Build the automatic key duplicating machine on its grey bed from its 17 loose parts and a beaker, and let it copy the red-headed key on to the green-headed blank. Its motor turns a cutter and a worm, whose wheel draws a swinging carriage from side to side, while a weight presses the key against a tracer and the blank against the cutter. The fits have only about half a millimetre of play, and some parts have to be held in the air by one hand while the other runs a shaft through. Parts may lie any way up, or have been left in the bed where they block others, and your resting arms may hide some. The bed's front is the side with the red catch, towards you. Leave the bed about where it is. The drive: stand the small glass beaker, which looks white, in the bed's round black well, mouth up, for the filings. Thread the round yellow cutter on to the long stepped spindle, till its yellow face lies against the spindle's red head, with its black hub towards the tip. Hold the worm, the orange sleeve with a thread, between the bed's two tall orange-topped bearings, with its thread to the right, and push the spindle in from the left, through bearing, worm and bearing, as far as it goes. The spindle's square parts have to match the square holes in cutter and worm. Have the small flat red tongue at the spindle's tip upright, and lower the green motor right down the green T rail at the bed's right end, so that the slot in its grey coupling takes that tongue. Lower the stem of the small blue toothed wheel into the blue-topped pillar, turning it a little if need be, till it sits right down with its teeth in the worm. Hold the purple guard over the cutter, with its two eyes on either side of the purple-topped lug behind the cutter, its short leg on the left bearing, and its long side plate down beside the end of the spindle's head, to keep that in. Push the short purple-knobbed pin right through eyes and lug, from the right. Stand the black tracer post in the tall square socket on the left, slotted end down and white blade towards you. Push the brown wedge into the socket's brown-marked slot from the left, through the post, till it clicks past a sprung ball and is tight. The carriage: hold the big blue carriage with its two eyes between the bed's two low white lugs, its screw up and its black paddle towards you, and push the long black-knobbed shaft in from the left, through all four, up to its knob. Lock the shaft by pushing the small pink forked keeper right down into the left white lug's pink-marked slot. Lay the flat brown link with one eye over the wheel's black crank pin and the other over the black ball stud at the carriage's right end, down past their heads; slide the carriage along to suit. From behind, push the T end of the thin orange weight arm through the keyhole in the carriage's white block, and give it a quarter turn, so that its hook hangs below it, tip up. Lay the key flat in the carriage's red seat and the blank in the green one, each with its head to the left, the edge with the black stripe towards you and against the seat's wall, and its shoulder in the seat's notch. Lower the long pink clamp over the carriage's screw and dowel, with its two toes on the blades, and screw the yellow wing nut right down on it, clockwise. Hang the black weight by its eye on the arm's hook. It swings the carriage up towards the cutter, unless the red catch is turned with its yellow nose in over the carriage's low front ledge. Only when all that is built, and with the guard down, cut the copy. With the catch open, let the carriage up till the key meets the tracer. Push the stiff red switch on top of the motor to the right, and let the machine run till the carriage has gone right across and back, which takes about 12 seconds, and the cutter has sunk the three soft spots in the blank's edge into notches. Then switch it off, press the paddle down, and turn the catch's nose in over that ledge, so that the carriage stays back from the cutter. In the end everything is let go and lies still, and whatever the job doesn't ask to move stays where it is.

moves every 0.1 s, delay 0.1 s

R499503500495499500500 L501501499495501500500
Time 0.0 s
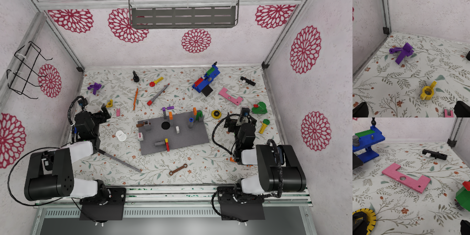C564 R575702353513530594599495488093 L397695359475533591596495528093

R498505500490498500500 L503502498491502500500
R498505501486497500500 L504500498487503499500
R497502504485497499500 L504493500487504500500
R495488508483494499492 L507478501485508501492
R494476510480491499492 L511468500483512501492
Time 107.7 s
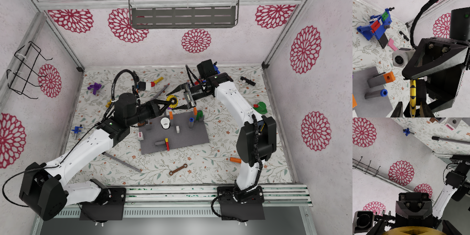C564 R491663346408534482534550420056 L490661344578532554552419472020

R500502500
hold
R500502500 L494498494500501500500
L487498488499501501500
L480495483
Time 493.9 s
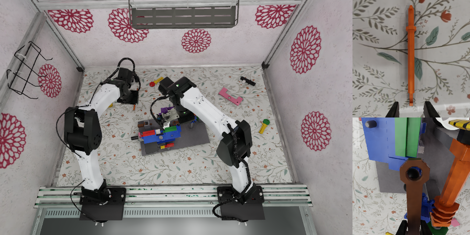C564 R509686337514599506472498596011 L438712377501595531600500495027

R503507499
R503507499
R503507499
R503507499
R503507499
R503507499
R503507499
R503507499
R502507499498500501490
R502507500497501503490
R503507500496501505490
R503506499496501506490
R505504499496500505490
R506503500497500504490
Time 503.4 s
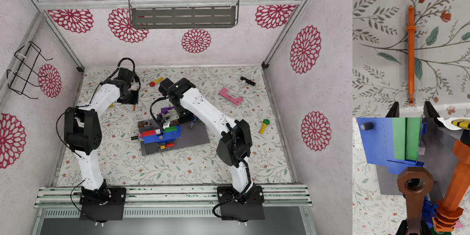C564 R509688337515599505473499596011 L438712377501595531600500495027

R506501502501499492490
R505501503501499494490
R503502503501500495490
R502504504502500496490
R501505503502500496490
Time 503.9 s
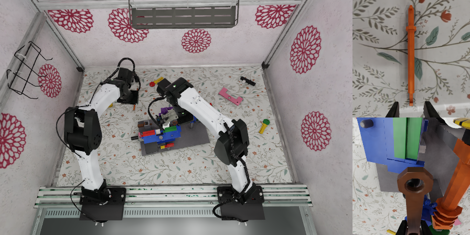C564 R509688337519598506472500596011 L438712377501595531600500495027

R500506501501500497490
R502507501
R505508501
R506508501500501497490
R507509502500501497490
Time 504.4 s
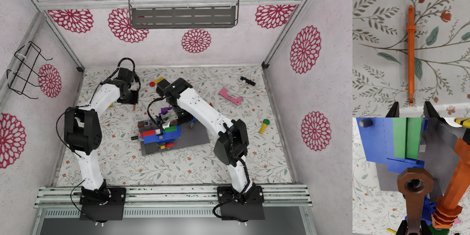C564 R509688337520598506472499596011 L438712377501595531600500495027

R506509503500502497490
R506510503500502497490
R504511502500502497490
R502511502500502497490
R502512501500502497490
R501513501500502497490
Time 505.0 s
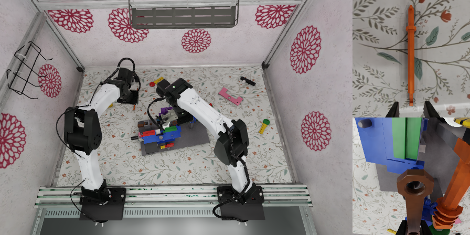C564 R509688337520598506473499596011 L438712377501595531600500495027

R504514501500502497490
R506514501500502497490
R507514502499501497490
R507515503499501497490
R507515503499501496490
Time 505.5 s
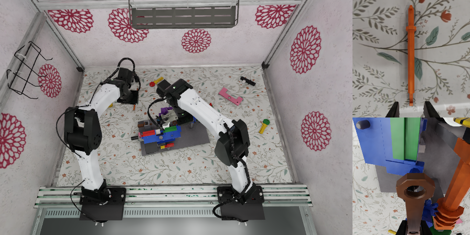C564 R509689337519598507474498597011 L438712377501595531600500495027

R507514503499501496490
R507514503498501496490
R507514503498501496490
R507514503498501496490
R507514503498501496490
R507514503498501496490
R507514503498501496490
R507514503499501496490
R507514503498501496490
R507514503499501496490
R507514503498501496490
R507514503498501496490
R508510501498500494490
R509505499498500493490
R508502500499499492490
R507498500499498492490
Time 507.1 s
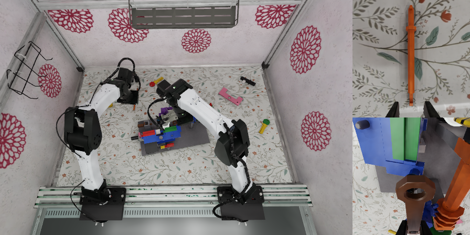C564 R509689337520598507474499597011 L438712377501595531600500495027

R505495501501498492490
R503492502502498494490
R503493502502498495490
R504493502502499497490
R504493502502499498490
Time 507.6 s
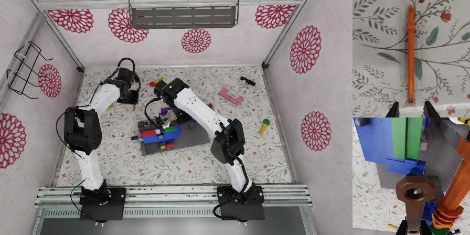C564 R509688337524597506473501596011 L438712377501595531600500495027

R504494502
R504494501
R504494501
R504494501
R504494501
R504494501
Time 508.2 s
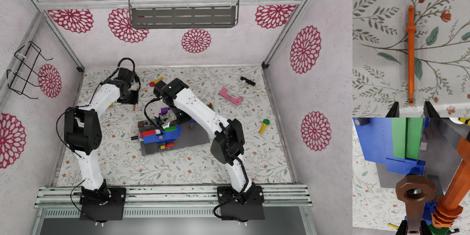C564 R509688337525597507472501596011 L438712377501595531600500495027

R503494501
R503495501
R503495500
R503496500
R503496499
R503496499
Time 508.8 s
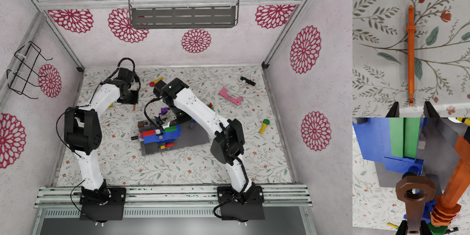C564 R509688338525596508472500596011 L438712377501595531600500495027

R503497498
R503497498
R503497498
R503497498
R503497498
R503497498
R503498497
R502498497
R502498497
R504499497499501498490
R505501497500502496490
R505501497500502496490
R505501497499502497490
R504501496498502497490
R504501496498502498490
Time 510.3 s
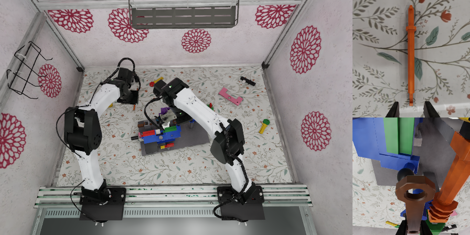C564 R509687339526596510472498596011 L438712377501595531600500495027

R504502495498502497490
R505503494498502497490
R505503494497501497490
R504503494497501497490
R504503494497501497490
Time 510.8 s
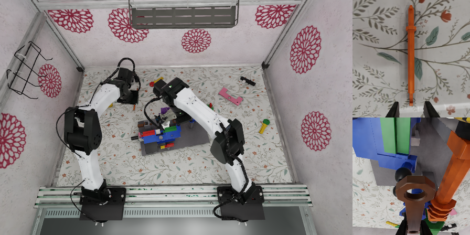C564 R509687339526596510473497596011 L438712377501595531600500495027

R504503494497500497490
R504503494497500497490
R505503495497500497490
R505503495497500497490
R505503495497500497490
R505503495497500497490
R506504494497500498490
R506504494496499499490
R505504495497499499490
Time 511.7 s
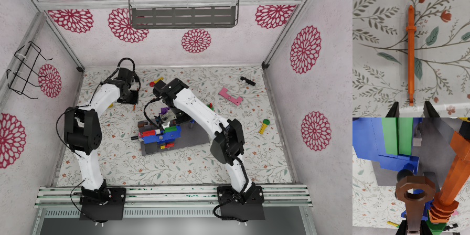C564 R510688338527596510473498596011 L438712377501595531600500495027

R503504497
R502506496498500501490
R502507496
R501509497497502501490
R500510497497502501490
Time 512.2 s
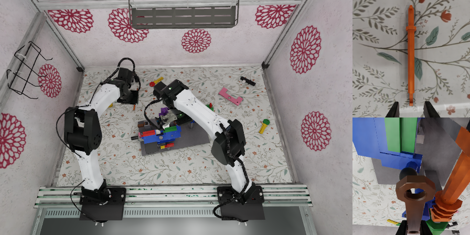C564 R510688338528595511473497596011 L438712377501595531600500495027

R500512497496502501490
R500513497497503501490
R501515497496503501490
R501517497496502501490
R500516497495502501490
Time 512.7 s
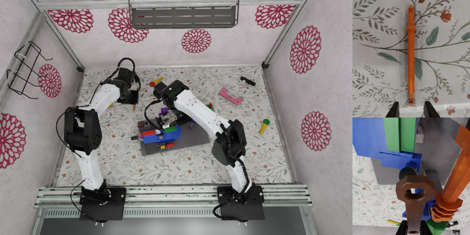C564 R511688338528595512474496596011 L438712377501595531600500495027

R500516497495502500490
R500516497495502500490
R500516497495502500490
R500516497495502500490
R500516497495501500490
R500516497495501500490
R500516497495501500490
R500516497495501500490
R500516497495501500490
R500516497495501500490
R500516497495501500490
R500516497495501500490
R500515496494501500490
R500513495494500500490
R501512496494500500490
R502510496494500500490
R502508496494500500490
R502507496494500500490
R502505496494499500490
R503504496494499500490
R502502496494499500490
R502501497495499500490
R500502497495499500490
R498503497495499501490
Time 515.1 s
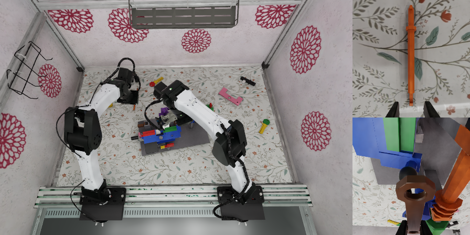C564 R511688338528595512474496596011 L438712377501595531600500495027

R498505496495499501490
R497506495495499501490
R499507495495499501490
R501508496495500501490
R502509497495501501490
R501510497495501501490
R499511497495501501490
R497513496495501502490
R497514496495501502490
R498515495495501502490
R500516496495501501490
R501517497495501501490
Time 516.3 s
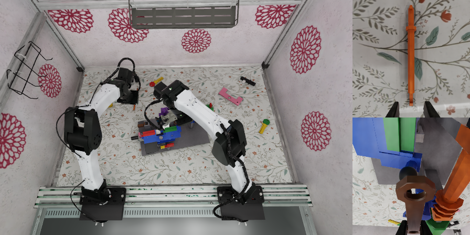C564 R511688338528595512474496597011 L438712377501595531600500495027

R501517498494501501490
R501517498494501501490
R501517498494501501490
R501517497494501501490
R501517497494501501490
R501517497494501501490
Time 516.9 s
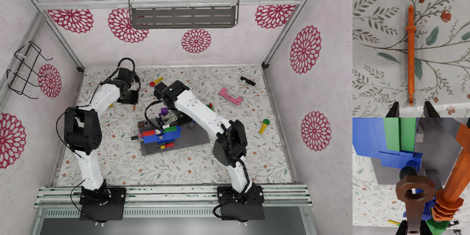C564 R511688338528595512474495597011 L438712377501595531600500495027

R501517498494501501490
R501517498494501501490
R501517498494501501490
R501517498494501501490
R501517498494501501490
R501517498494501501490
R501517498494501501490
R500515497494500500490
R500513496494499500490
R500511496494499500490
R501510496494499500490
R501508496494499500490
R501506496494498500490
R502504496494498500490
R503503497494498500490
R502502497494499500490
R502501498494499500490
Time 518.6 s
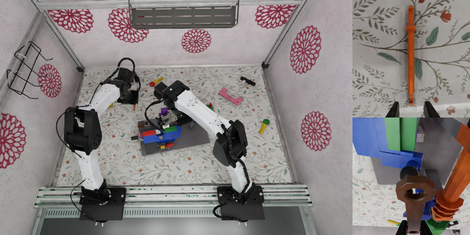C564 R511688338528595512474496596011 L438712377501595531600500495027

R499502498495499500490
R498503498495499501490
R497504497496499501490
R495505496496499501490
R497506495496499502490
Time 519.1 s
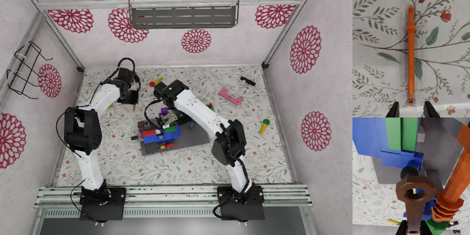C564 R511688338529595511474497596011 L438712377501595531600500495027

R501507496496500502490
R502508497496500502490
R502509498496500502490
R500509498496501501490
R500510499496501501490
R498511498496501501490
R495512498496501501490
R495513497496501502490
R495514497496501502490
R498514497496502501490
R500515497496502501490
R501516499496502501490
R502517500496502501490
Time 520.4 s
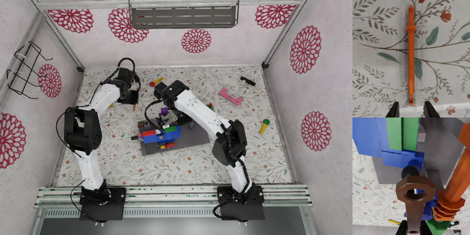C564 R511688338528595511474496596011 L438712377501595531600500495027

R501517499495501501490
R501517499495501501490
R501517499495501501490
R501517499495501501490
R500517499495502501490
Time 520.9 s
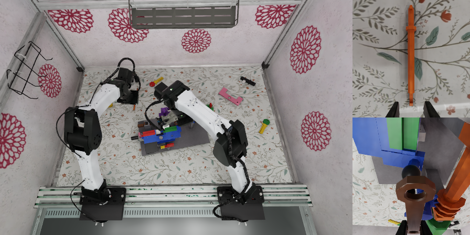C564 R511688337528595512474496596011 L438712377501595531600500495027

R500517500495502501490
R500517500495501501490
R500516499495501501490
R500516500495501501490
R500517500495502501490
R500517500495501501490
R500516500495501501490
R500516499495501501490
R500513498495500500490
R500508496494499500490
R500505496494499499490
R499501496494498499490
R498498496495498500490
R498494496496498501490
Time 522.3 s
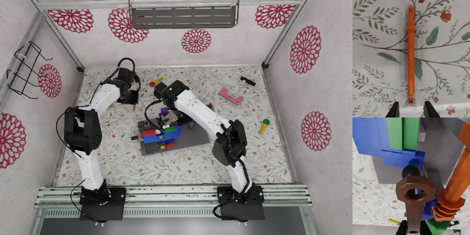C564 R511688338529595511474497596011 L438712377501595531600500495027

R499495497496498501490
R500495497496498501490
R501496495496498500490
R502496494496498500490
R502496494496498500490
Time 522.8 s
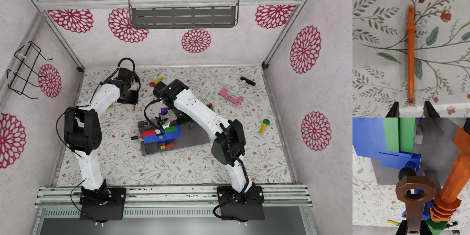C564 R510688338528595511473496596011 L438712377501595531600500495027

R503496495496499500490
R503496494496499499490
R504496494496499499490
R506498493496500497490
R507499492496500497490
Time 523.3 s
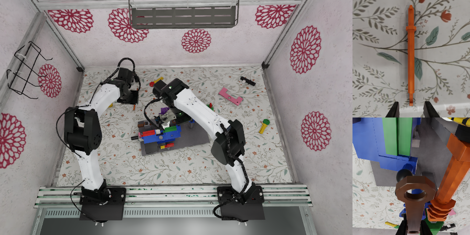C564 R509687339525596511472496596011 L438712377501595531600500495027

R508499492496500496490
R509499492496500496490
R509499492496500496490
R509501492496501496490
R509503493497501496490
R509503493497501496490
R509503493497501496490
R509503493497501496490
R509503493497501496490
R508502494497501496490
R506500495498501497490
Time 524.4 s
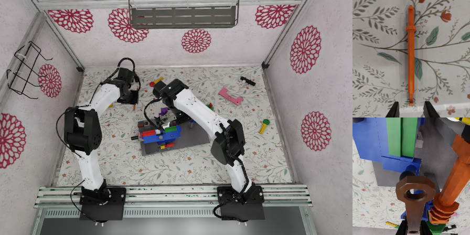C564 R509688338526596510471498596011 L438712377501595531600500495027

R506500495498501497490
R506500495498501497490
R506500494498501497490
R506500494498501498490
R505500494497501498490
R504500495497500498490
R503499495
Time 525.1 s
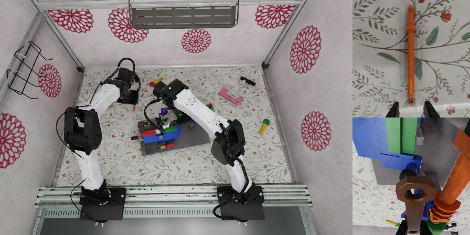C564 R510688338527596511472497596011 L438712377501595531600500495027

R503499495
R504499495
R504499495
R503499495
R503499495
R504499495
R504499495
R504499495
R503501495497500499490
R503503494497500500490
R504504494
R504506494
R504507494
R503509494498501500490
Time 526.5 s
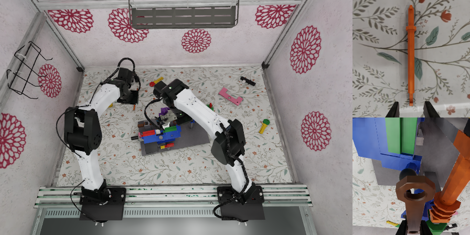C564 R510688338527596510472497596011 L438712377501595531600500495027

R503510495497502500490
R503512495497502500490
R502513496497502500490
R502515496497503500490
R501516497498503500490
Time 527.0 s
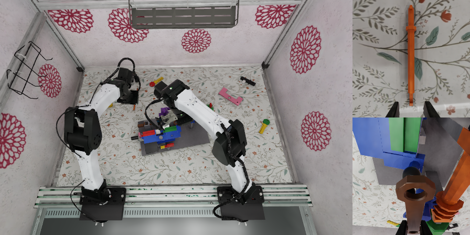C564 R511688338527596510472498596011 L438712377501595531600500495027

R501517497497503500490
R499516499
R500516499
R500516499
R500516499
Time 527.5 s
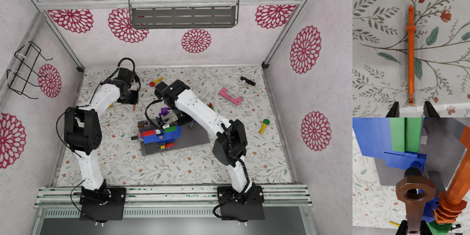C564 R511688337527596509474498597011 L438712377501595531600500495027

R500516499
R500516499
R500516499
R500516499
R500516499
R500516499
R500516499
R500516499
R500516499
R501514498498500499490
R501512498498499498490
R502510498498498498490
R502508498498498498490
R501507497498498498490
R501505496498497498490
R501503496498496498490
R501502496498496498490
R500502497498496498490
R499502498498497498490
R498503498499497498490
R497504497
R499505497499498499490
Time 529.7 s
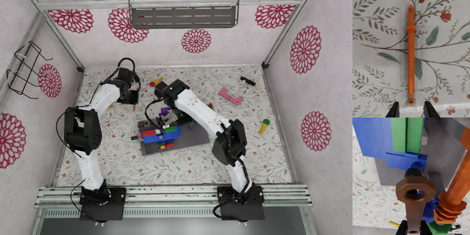C564 R511688337527596508474499596011 L438712377501595531600500495027

R502507498
R502508499499500499490
R501509499
R499510498
R497511498
R497512498
R497513497
R500514498
R502515499499501499490
R502515499
R501515499
R501515499
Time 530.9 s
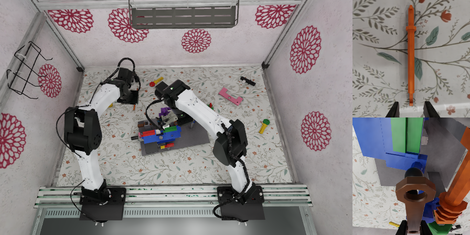C564 R511688337526596509474498597011 L438712377501595531600500495027

R501515499
R501515499
R501515499
R501515499
R501515499
R501515499
R501515499
R501515499
R501515499
R501515499
R501513498498499498490
R501511497498498497490
R502510497498498497490
R502508497498498497490
R502506497498498497490
R502505497498497497490
R502503497498497496490
R502501497498497496490
R502501497498497497490
R501501498499497497490
R499501499499497497490
R498502499500497498490
R498503498500497498490
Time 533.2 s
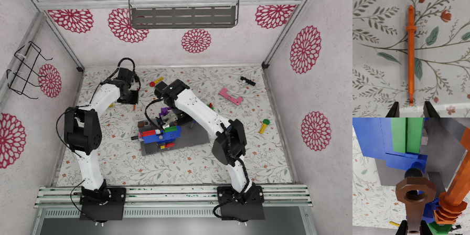C564 R511688337527596508474499597011 L438712377501595531600500495027

R497504497500497498490
R500505497
R503506497500499498490
R504507498
R504507499
R502508500
R501509500499499498490
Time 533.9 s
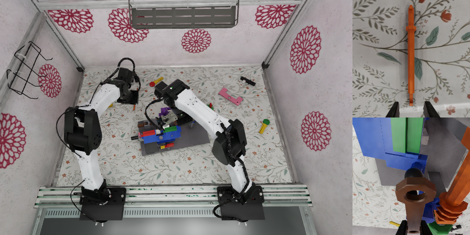C564 R511688337527596508474499597011 L438712377501595531600500495027

R499510499
R497510498
R496511498500500498490
R496512497
R500513498
R502514498
R503514500
R504515501499500497490
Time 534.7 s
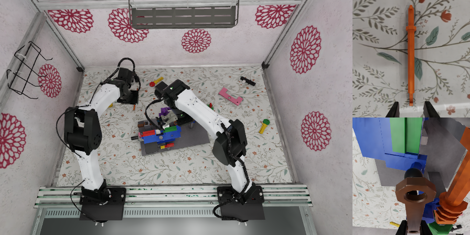C564 R511689337526596509475498597011 L438712377501595531600500495027

R503515500499499497490
R503515499499499497490
R503515499499499497490
R503515500498499497490
R503515499498499496490
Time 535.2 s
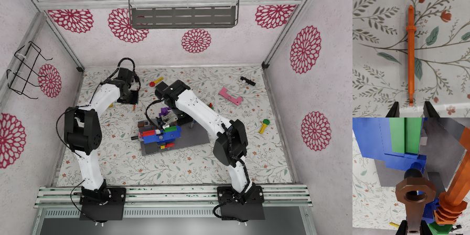C564 R511689337526596509475498597011 L438712377501595531600500495027

R503515500498499496490
R503514500498499496490
R503515499498499496490
R503515499498499496490
R503515499498499496490
R503515499498499496490
R503514500498499497490
R503514499498499497490
R503510498498498496490
R503507496497497495490
R503503496497497495490
R503499495497496494490
R502496496498496495490
R501493497499496496490
R501493498500497496490
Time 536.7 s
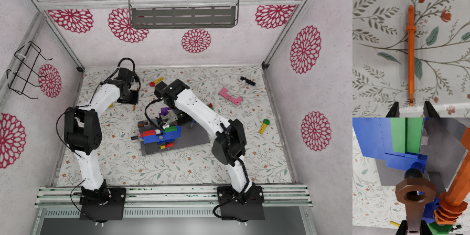C564 R511688337527596508474499597011 L438712377501595531600500495027

R502493497500497496490
R502493496500497497490
R502493496500497497490
R502493496500497497490
R502493496500497497490
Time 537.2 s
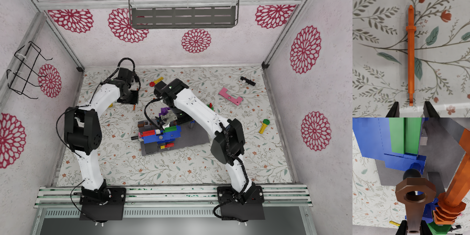C564 R510688337527596508474500597011 L438712377501595531600500495027

R503494495500497497490
R505494495500498497490
R506494495499499497490
R506494495
R507495495
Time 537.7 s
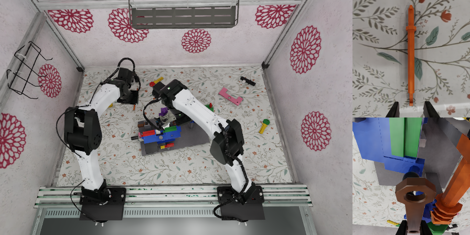C564 R509688338528596510472499596011 L438712377501595531600500495027

R507495495
R507495495
R506495496498500500490 L489490503503500503500
R506494498497499502490 L478480506506499507500
R505494498498499502490 L477478507506499507500
R504494497498499502490 L472467505508498508500
R504494497498501503490 L468457503510497508500
R504494497498501503490 L465450501511497509500
R504494498499501503490 L473460499508498507500
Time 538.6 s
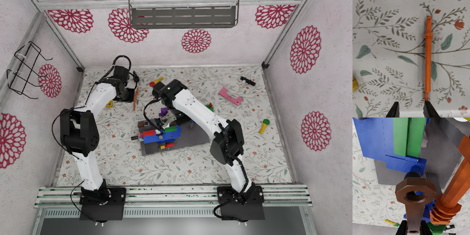C564 R509688338528596509469500595011 L431706379494593536600508497027

R504494498 L474465492506497507494
R503494498 L473468485503497508494
R502496496 L470464480503496509500
R501500496 L475467485503496507500
R501503496 L477467480503496507500
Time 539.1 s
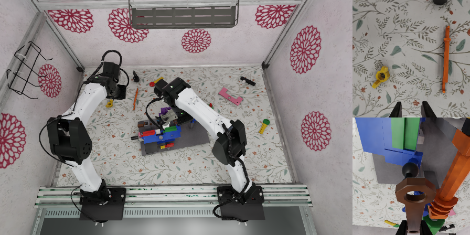C564 R510686338525596510470498595011 L423693376486590542599515502022

R502503497 L480469473501496508500
R502503498 L479468465500496508500
R501501499 L482472472501496507500
L487474469500497507493
L492479465498498507493
